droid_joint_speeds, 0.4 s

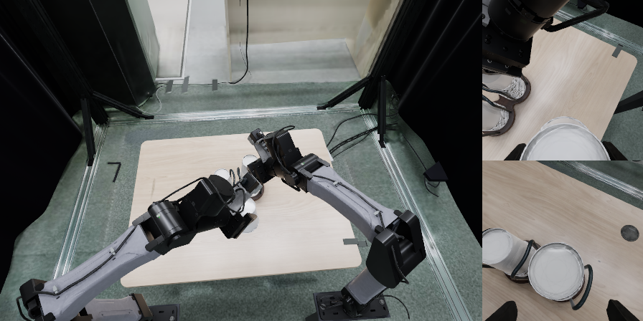R joints 31 94 81 -32 0 -1, 394 -67 219, 59 37 -72, 53 -85 -1, 72. L joints -58 77 83 -49 0 -1, 205 -9 306, 39 -61 -69, -84 -55 1, 60. Camera -86 9 954, 56 -2 -83, -7 -100 -2

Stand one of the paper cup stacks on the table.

[0.03, 0.30, 0.02, 0.28, 0.00, -0.01, 0.21, 0.00, 0.00, 0.00, 0.00, 0.00, 0.00, 0.38]
